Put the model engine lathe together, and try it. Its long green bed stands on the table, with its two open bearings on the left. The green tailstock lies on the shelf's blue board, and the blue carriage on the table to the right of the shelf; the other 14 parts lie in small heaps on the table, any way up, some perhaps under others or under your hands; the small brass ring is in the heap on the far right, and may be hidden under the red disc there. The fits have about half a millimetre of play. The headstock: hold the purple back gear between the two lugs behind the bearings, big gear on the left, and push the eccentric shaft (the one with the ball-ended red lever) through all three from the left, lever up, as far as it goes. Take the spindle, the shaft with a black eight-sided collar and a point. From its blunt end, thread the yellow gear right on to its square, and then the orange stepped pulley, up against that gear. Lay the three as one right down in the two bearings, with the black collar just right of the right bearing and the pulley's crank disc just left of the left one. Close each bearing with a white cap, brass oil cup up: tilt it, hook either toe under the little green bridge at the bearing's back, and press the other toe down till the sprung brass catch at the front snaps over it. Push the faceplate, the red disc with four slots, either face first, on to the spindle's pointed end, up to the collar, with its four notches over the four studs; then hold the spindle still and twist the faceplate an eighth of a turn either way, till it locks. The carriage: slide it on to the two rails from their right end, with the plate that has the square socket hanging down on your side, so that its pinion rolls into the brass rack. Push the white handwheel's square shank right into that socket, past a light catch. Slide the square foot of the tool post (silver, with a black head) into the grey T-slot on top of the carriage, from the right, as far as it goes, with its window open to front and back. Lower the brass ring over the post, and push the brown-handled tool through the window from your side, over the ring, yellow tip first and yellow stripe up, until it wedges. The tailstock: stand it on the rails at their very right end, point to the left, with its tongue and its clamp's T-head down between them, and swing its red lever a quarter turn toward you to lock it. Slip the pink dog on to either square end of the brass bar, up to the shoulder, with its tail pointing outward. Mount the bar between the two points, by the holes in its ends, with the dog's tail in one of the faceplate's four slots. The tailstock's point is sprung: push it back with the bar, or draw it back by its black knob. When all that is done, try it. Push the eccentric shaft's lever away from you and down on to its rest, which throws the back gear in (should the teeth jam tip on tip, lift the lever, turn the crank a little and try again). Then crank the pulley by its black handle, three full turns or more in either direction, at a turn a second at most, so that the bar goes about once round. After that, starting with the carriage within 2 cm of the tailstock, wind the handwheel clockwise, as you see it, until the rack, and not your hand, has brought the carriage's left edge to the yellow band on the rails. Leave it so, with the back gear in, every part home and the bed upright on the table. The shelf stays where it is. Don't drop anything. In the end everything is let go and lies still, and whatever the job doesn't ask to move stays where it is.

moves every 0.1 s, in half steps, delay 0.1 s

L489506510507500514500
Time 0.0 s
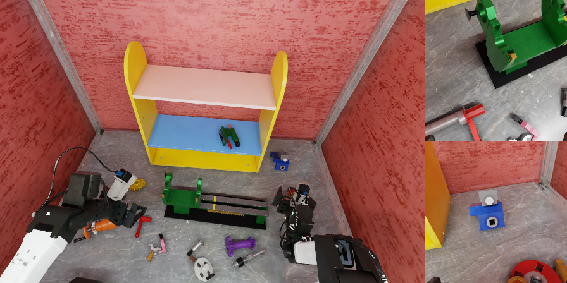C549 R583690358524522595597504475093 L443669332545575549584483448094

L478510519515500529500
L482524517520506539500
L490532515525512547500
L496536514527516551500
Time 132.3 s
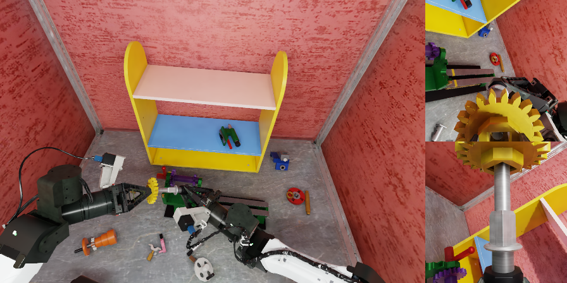C549 R483645332421496561535415539027 L463633323579538548556424467029

L512504510
L511502509
L512504510
L515504510
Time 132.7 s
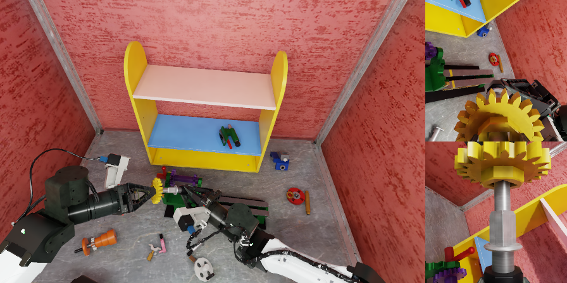C549 R483645332421496561535415539027 L465634324579538548556423468029

L515506510
L511504509
L505500508
L501498506
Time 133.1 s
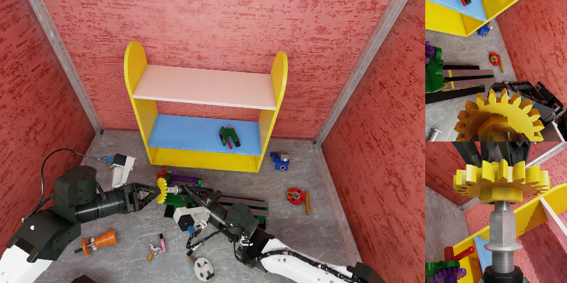C549 R483645332421496561535415539027 L467636325579538548556423469029

L501498506
L500498504
L500498504
hold
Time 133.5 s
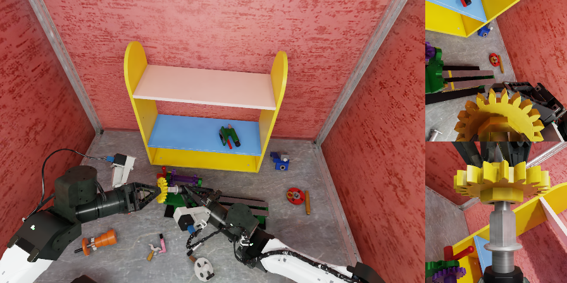C549 R483645332421496561535415539027 L468636325579538548556423469029

hold
hold
L503500502
L507502504
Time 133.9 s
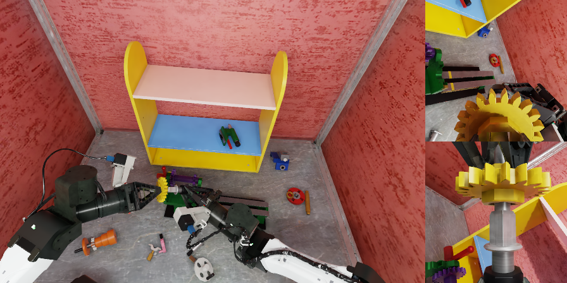C549 R483645332421496561535415539027 L468636326579538549556423469029

L511506505
L511508505
L511506505
L511504505
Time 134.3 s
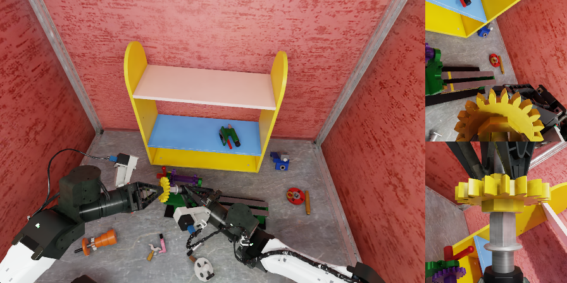C549 R483645332421496562535415539027 L469637326579538548556423469029

L513506506
L513506506
L515506507
L515506507
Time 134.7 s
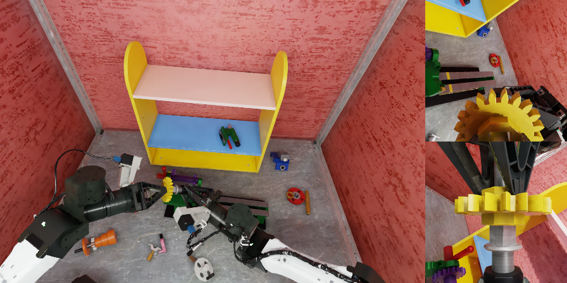C549 R483645332421496562535415539027 L471638327579538548556423468029

L515508507
L516510505
R498500496 L518512505
R496498495 L521514504
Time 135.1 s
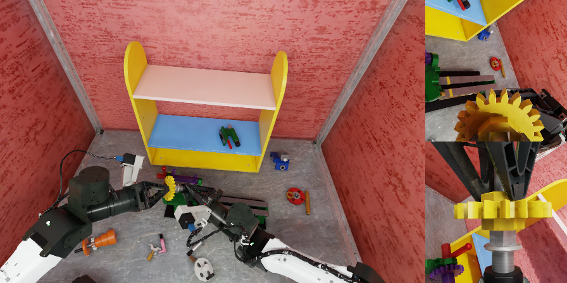C549 R484645333423496563536415539027 L472638328578537551557425467029

R494500494 L519512500497504498490
R494498494 L517508496496506495490
R494498491 L515508495495506497490
R492498490 L515508495495506497490
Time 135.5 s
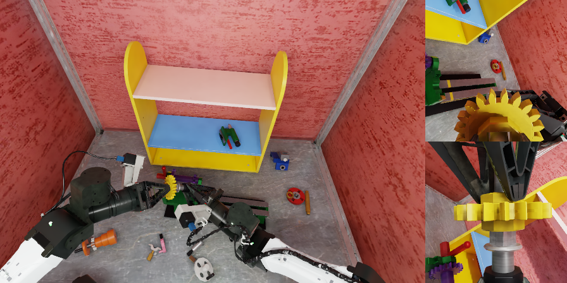C549 R484645334423496564537415539027 L473638329578536552557425467029

R492498490 L513508494495506497490
R492498490 L513506494495506497490
R492498490 L513506494495506497490
R492498490 L513506494495506497490
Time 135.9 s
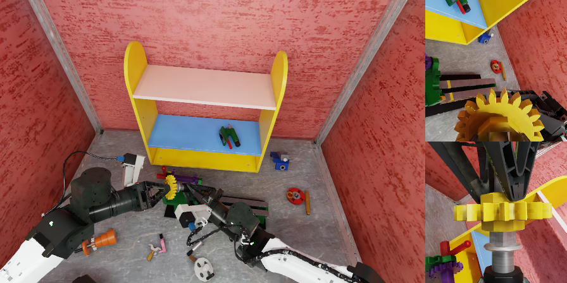C549 R485645334423496564537415539027 L473638329578536552557425467029

R492496490 L513506494495506497490
R492496490 L513506494495506497490
R492496490 L513506494495506497490
R492496490 L514504493495506497490
R492496490 L513504494495506497490
R492496490 L512504493495506497490
R492496490 L508502495494508498490
R492496490 L504498498492510497490
R492496490 L500496500492510497490
R490494489502494501490 L499494497495510497490
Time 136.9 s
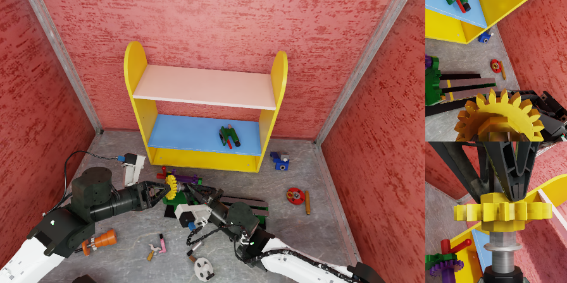C549 R485646334424498565536415539027 L473639329579537550556424467029

R491490487502494504490 L500490496497508498490
R491488487502494504490 L499488494
R491488487502494504490 L499488494
R491488487502494504490 L500488496
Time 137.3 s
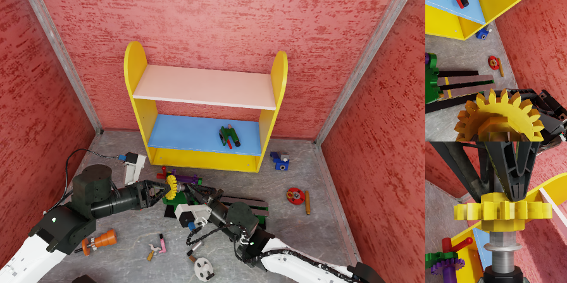C549 R485646334424498565536415539027 L473639329580536548555423467029

R492488490502494504490 L500488496
R492490490503494502490 L500490496
R494492491503494502490 L502492497
R494492491503494502490 L502492497
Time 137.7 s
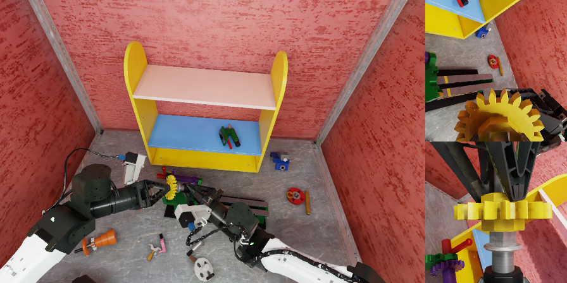C549 R485646334424497565536415539027 L473639329580537547555423468029

R494492491503494502490 L501492498
R494494491 L501494498
R494496491 L501496498
R494498491
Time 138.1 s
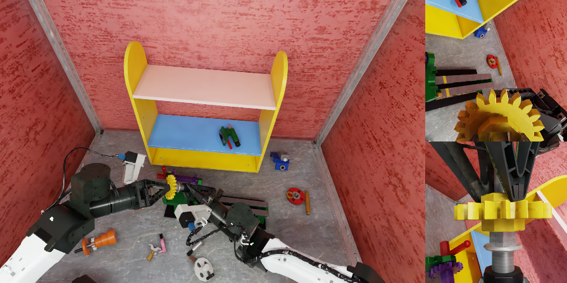C549 R484645334424496564537415538027 L473638329580536547554423467029

R494498491
R495498492
R494500494
R495500492
R495500492
R494500494
R494500494
R494500494
R496500495
R496500495
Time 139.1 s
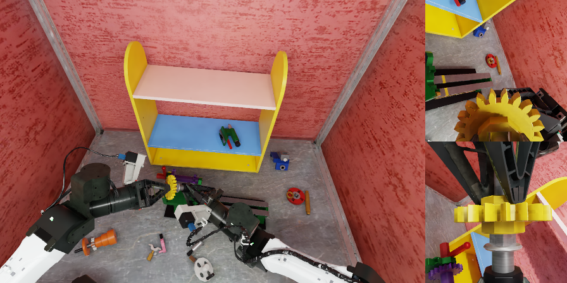C549 R484645333423495564537415538027 L473638329581536546554422467029

R496502495
R496500495
R498502496
R498502496
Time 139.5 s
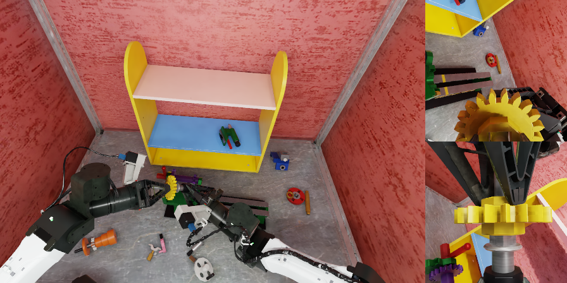C549 R484645333423495563537415539027 L473638329581537546554423467029

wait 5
L499496497504494500490
L498494492504490500490
L498494492504490500490
L498502499499494502490
R502508504 L498506503495500504490
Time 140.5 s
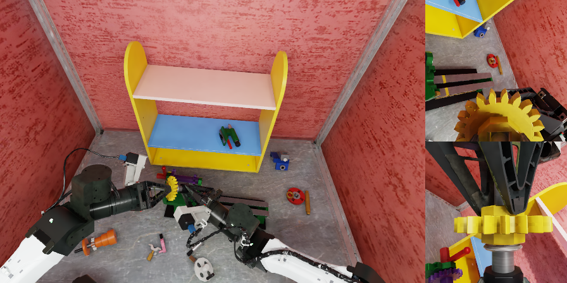C549 R483644332421494562537415538027 L474638328580537547555424466029

R503510507 L501506506496498502490
R505510508497504498490 L503502502498498499490
R503510507 L504502500
R503510507 L503502502
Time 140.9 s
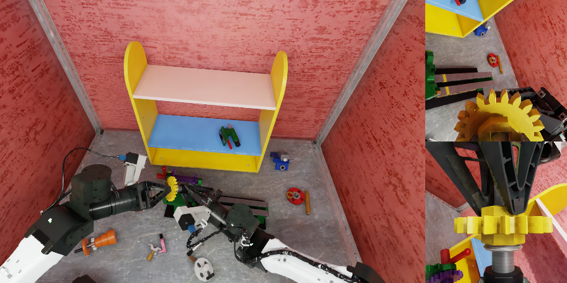C549 R483644332421494561537415539027 L474638327580538547556424466029

R503510507 L503502502
R503510507 L503502502
R504508505 L503502502
R503510507 L503502502
R503510507 L503502502
R503510507 L503502502
R504508505
R504508505
R504508505
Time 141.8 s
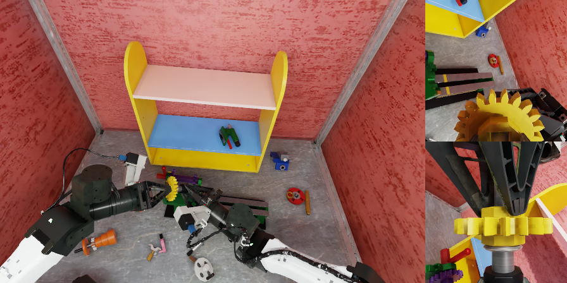C549 R483644332422494562537415539027 L474638328579538548556424468029

R502508504
R502506504
R502506504
R502504504
